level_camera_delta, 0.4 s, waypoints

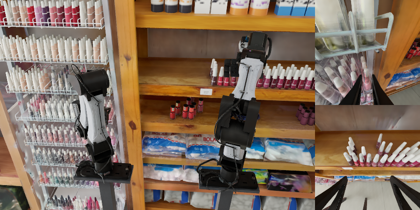R 321 430 947, 5 53 85, 100 2 -7, 95. L -231 644 1005, 33 17 93, 94 2 -34, 23. Camera 749, 0 53 85, 100 0 0

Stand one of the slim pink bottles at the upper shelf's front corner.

R500500500 L502505512499498498499
